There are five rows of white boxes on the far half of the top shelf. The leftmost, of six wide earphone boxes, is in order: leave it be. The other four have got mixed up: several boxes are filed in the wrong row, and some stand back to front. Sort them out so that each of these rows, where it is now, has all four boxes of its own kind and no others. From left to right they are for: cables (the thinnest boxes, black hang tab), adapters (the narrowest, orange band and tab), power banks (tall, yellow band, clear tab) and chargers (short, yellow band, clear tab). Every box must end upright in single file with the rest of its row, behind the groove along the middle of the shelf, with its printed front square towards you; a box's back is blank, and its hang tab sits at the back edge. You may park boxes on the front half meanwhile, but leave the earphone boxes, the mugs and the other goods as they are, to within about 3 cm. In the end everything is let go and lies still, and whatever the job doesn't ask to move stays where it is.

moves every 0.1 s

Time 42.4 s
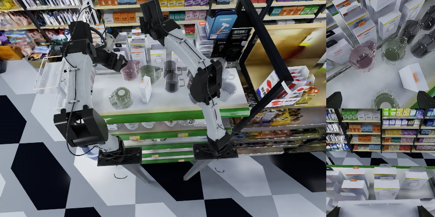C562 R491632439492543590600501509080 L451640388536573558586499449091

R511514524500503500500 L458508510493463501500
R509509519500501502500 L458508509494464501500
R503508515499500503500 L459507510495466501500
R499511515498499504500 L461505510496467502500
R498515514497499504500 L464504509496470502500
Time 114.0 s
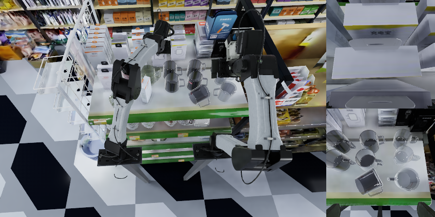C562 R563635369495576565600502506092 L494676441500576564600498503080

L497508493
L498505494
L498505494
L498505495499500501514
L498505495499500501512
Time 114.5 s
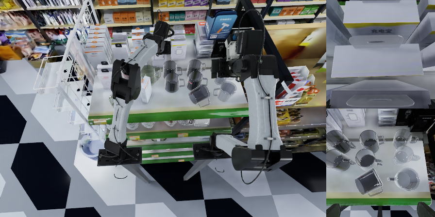C562 R563635369495576565600502506092 L493675441500576565600498503087

L498505494499500501508
L498512493497500501500
L499521493495501502500
L499526492494501502500
L500519492494501502500
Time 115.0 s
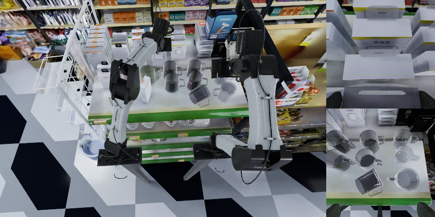C562 R563635369495576565600502506092 L493671442500573569600497504091

L501510491494501502500
L501499492494501502500
L503486496497501501500
L504478499
L504482499499501501500
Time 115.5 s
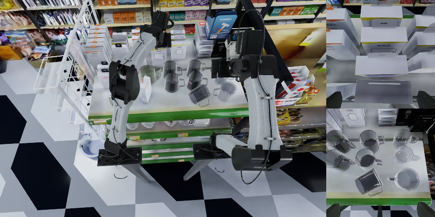C562 R563635369495576565600502506092 L492660440499573568600497504091

L499483500501501502500
L495485501502501502500
L480488499500502503500
L466482498500502503500
L450487497497503502500
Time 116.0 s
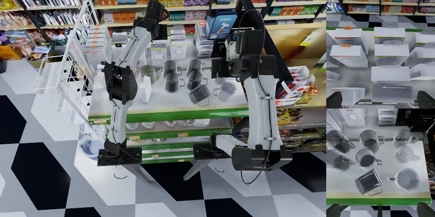C562 R563635369495576565600502506092 L484648441497569573600497506091

L444498495493504501500
L452526494488506501500
L462551494485507502500
L482569495484508501500
L495575495486509501500
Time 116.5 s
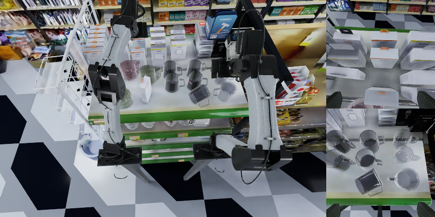C562 R563635369495576565600502506092 L463650441495571570600499509091

L503565494488508500500
L504553491490507500500
L504536492492506500500
L504528492493505500500
L504523493494504499500
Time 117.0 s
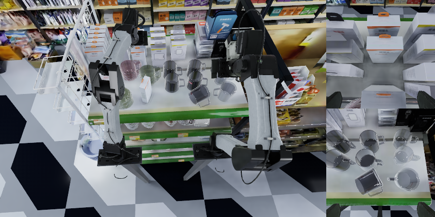C562 R563635369495576565600502506092 L463660440497574567600499505091

L504523493493504499500
L504525493493504500500
L504525493493504500500
L504525493493504500500
L504525493493504500500
L504525493493504500500
L504525493493504500500
L504522495494503500500
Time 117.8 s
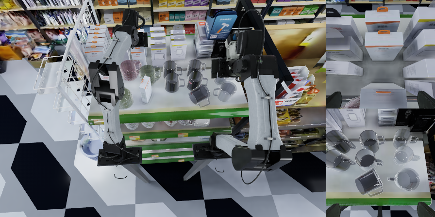C562 R563635369495576565600502506092 L463662440498576566600499504091

L503516497496502499500
L502511498497501500500
L501511499
L500509499
L500509499
L500509499
L500509499
L500509499
L500509499
L500509499
L501509499
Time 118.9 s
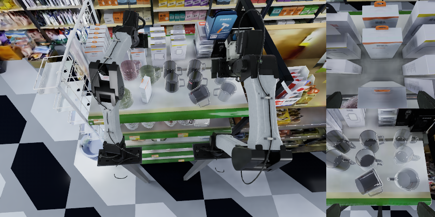C562 R563635369495576565600502506092 L463663439499577564600499502091

L500508499
L500508500
L500507500
L501507500
L502512499
L503517498
L504523498
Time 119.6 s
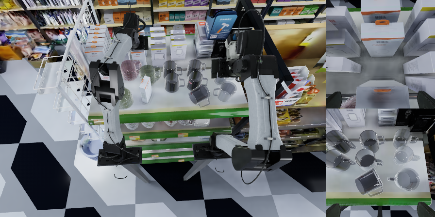C562 R563635369495576565600502506092 L463667438499578563600499502091

L504523499
L504521499
L505520499
L505519499
L505519499
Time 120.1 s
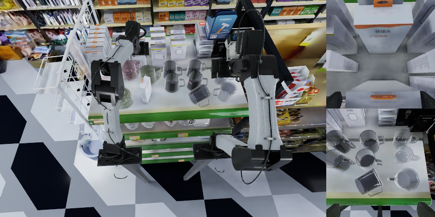C562 R563635369495576565600502506092 L463676438499578563600499502091

L505513499
L505507499
L505503500
L505502500
L505502500
L505502500
L505501500
L505501500
L504502500
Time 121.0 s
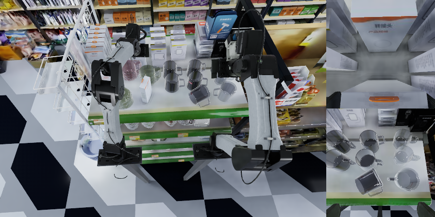C562 R563635369495576565600502506092 L463678438499578563600499502091

L503501500
L503501500
L503501500
L503501500
L503501500
L503501500
L502501500
L502501500
L502501500
L502501500
L502501500
L502501500
L502501500
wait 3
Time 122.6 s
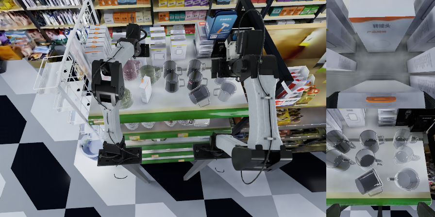C562 R563635369495576565600502506092 L464678438499578563600499502091

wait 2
L500501500500500500494
L500501500500500500494
L500501500500500500488
L500501500500500500488
L500501500500500500488
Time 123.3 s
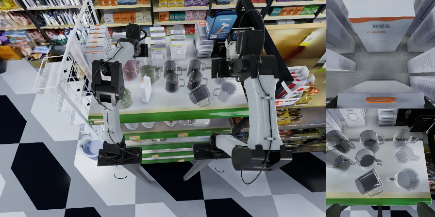C562 R563635369495576565600502506092 L464678438500578563600499502075

L500501500499500500488
L499501500499500500488
L500500500500500500488
L500500500500500500488
L499501500499500500494
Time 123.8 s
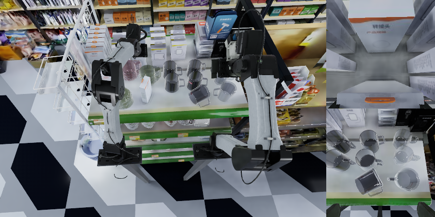C562 R563635369495576565600502506092 L464678438500578563600499502069

L500501500499500500494
L499495501500500500494
L499489502500500500504
L498483507
L497477514
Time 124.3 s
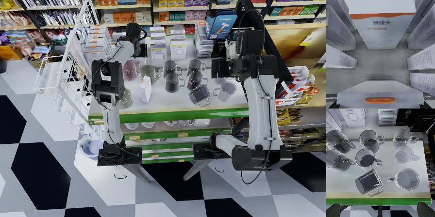C562 R563635369495576565600502506092 L464677437499579561600499502069

L498479526503499499500
L498490533503499499500
L497504530
L496510527
L495506525
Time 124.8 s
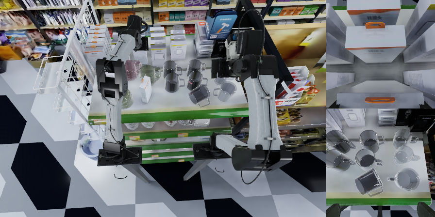C562 R563635369495576565600502506092 L466675446500579562600498502069

L493501524
L492498518
L491498512
L491500508
L491500508
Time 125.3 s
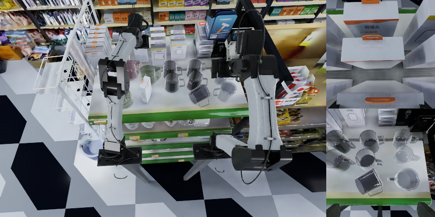C562 R563635369495576565600502506092 L466674449500578563600498502069

L491500508
L491500508
L491501507
L491501507
L491502507
L491502507
L491502507
L491502507
L491502507
